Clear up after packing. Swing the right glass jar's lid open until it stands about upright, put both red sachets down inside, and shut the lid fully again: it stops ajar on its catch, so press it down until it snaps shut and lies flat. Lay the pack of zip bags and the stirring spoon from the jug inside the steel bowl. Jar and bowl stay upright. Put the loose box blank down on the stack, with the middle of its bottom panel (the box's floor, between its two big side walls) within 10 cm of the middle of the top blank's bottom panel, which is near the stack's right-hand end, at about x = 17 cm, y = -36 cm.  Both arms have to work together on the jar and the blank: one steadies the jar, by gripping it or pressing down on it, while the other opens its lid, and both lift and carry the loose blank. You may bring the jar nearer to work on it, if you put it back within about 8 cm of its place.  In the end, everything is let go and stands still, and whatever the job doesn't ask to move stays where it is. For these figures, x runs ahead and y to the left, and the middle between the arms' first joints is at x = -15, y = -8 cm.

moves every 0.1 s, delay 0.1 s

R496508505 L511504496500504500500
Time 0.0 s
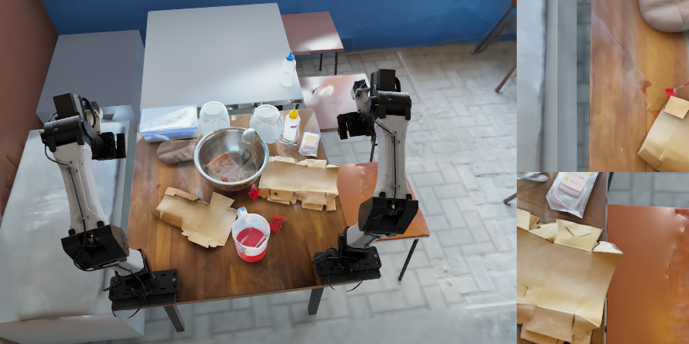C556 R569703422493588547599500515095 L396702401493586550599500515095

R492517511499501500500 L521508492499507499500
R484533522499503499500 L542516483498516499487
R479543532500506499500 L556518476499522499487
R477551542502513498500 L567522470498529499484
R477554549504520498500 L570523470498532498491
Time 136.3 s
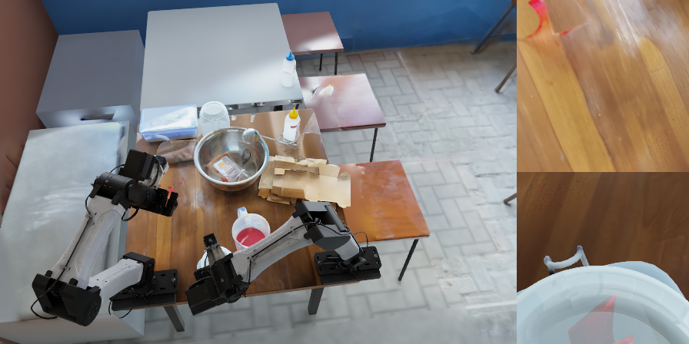C556 R471755342476576560592497540094 L430732379512591541596499473094

R499438501502494501490
R503433502503491500490
R506427503503490500490
R507424503502490502490
R508422504501490503490
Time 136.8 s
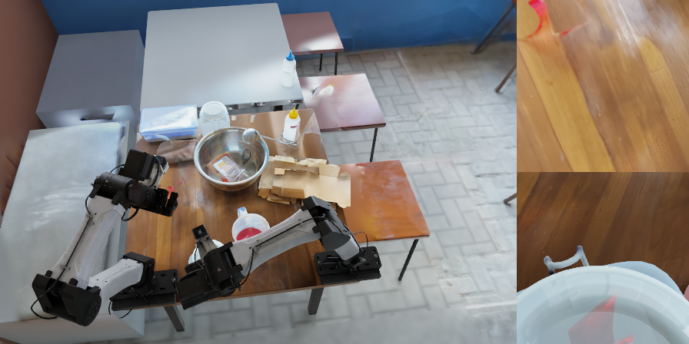C556 R467737340473577559588495546093 L430732379512591541596499473094

R509433504501492504490
R510444505501493503490
R510461505501496503490
R509472504501497503490
R507477504500498504490
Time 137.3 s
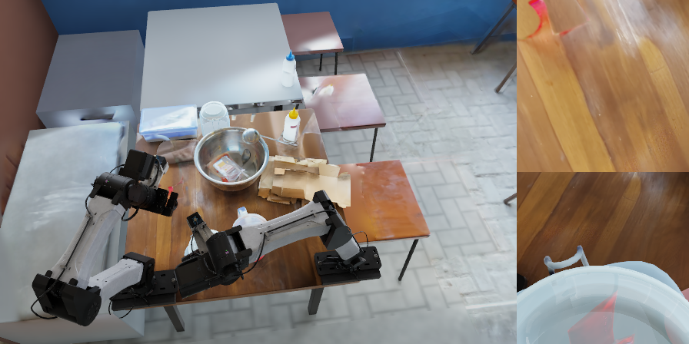C556 R467722340470576557584494553093 L430732379512591541596499473094

R505477503499499506490
R503477502499499507490
R503477502499500508490
R502478503499500507490
R501482502500500506490
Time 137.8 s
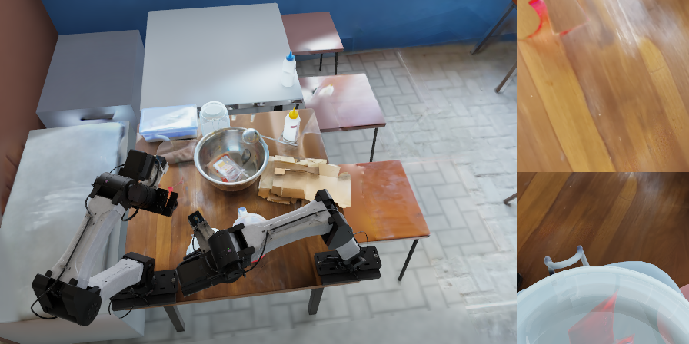C556 R468721340470577556584493554093 L430732379512591541596499473094

R499489501501500504490
R498497501
R497501500
R497502501
R497502501
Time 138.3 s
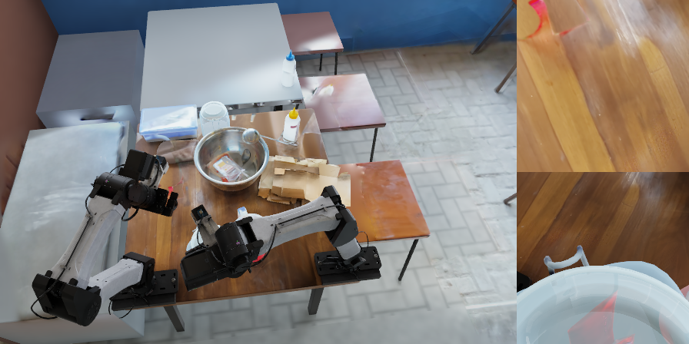C556 R470716341466576555584498555093 L430732379512591541596499473094

R498502501
R498502501
R498503500
R498503500
R498504499
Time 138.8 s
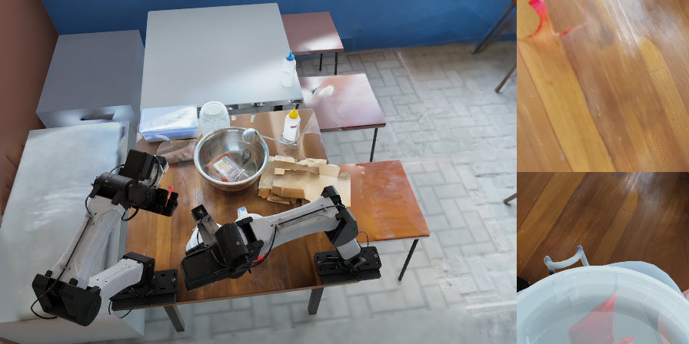C556 R470715341466575556584497555093 L430732379512591541596499473094

R498504499
R501502512500499500490
R503500525
R508496548500496500490
R513486569499495501490
R516478579498493503490
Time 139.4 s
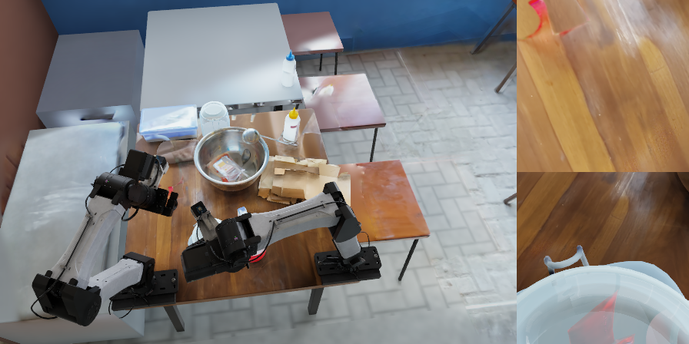C556 R470719350468575558583493555093 L430732379512591541596499473094

R514477576498490504490
R508485569497486504490
R503493564496483504490
R498497562496482504490
R494494561496481507490
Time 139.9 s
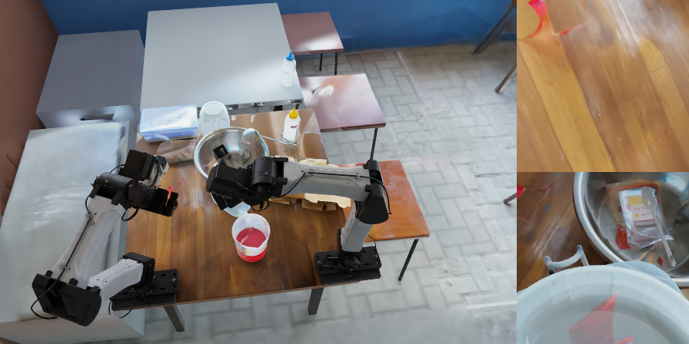C556 R482714387471574560583489554093 L430732379512591541596499473094

R492490562497480509490
R490487562497479512490
R490484563499478513490
R488485564500477514490
R484486566501476514490
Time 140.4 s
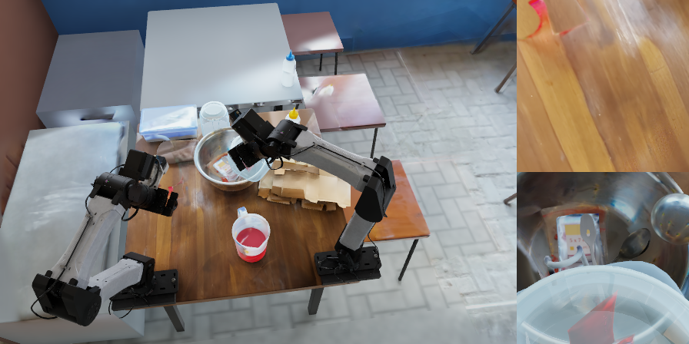C556 R493716418471578556580487559093 L430732379512591541596499473094

R480484569501476515490
R478478571503476518490
R480473573506476519490
R482471573507477519490
R484471574507477519490
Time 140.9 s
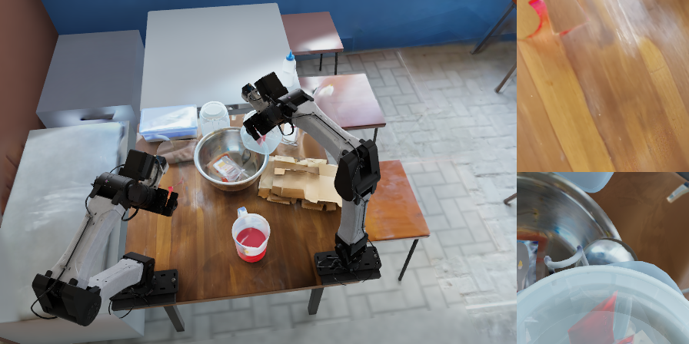C556 R501721448468582548574489567093 L430732379512591541596499473094

R486478571507477518490
R488485566506477517490
R487501549503479515490
R484512537501480515490
R481521521499482514490
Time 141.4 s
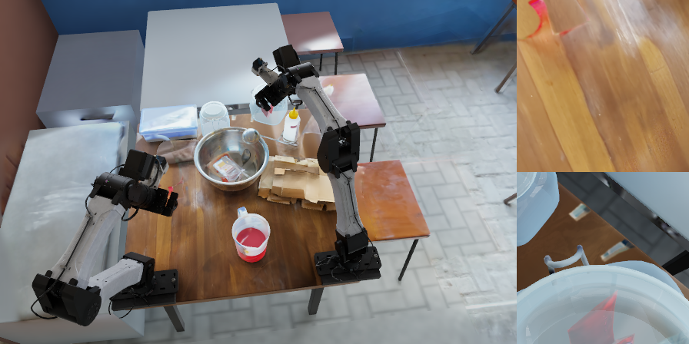C556 R508726480463579548568488572093 L430732379512591541596499473094

R478522515499484515490
R475520515500486516490
R476519518502487517490
R470518520504488518490
R467517521505489518490
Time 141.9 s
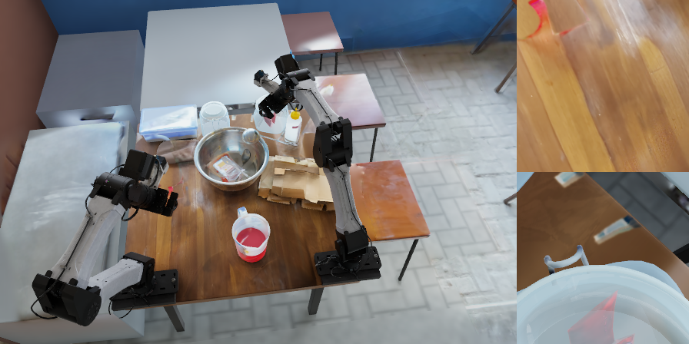C556 R509745485463585539564493576093 L430732379512591541596499473094

R462514518505490518490
R456512516505490518490
R460506513505490518490
R500500500500500500490
R500500500500500500490
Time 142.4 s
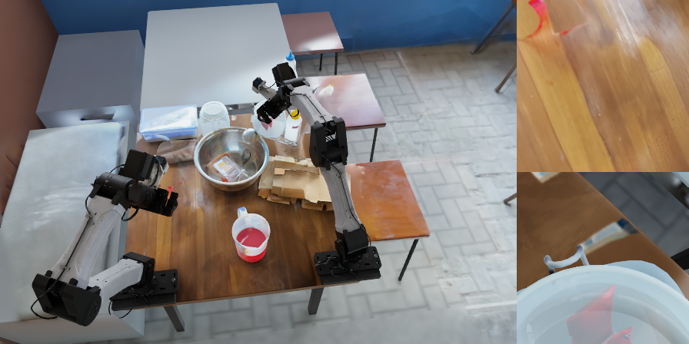C556 R508755490464584540564491576093 L430732379512591541596499473094

R501500498
R498501496498498503490
R498501495497498504490
R497501495497497504490
R497501495497497504490
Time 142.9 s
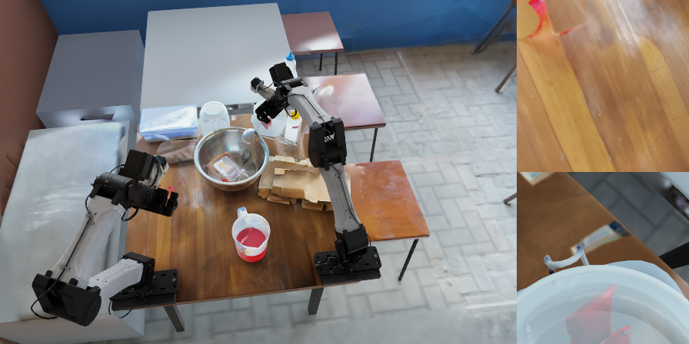C556 R508755491468585542565487575093 L430732379512591541596499473094

R497501495497497505490
R497501495497497505490
R497501495497497504490
R497501495497497504490
R496501495498497504490
R495501496498498503490
R494501496498498502490
R494501496
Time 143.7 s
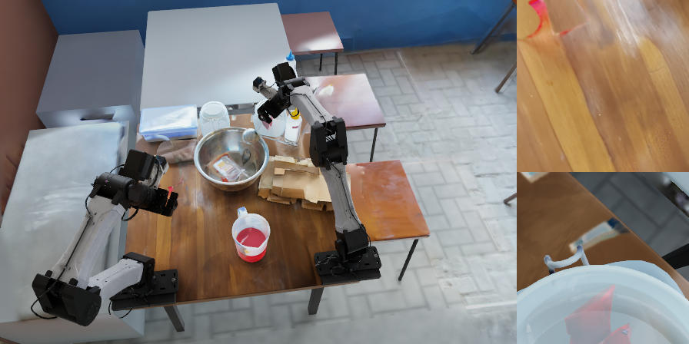C556 R509755491466584541565490575093 L430732379512591541596499473094

R495501496
R490488504504498505490
R485475511509497508490
R477462517514496513490
R470448523519494517490
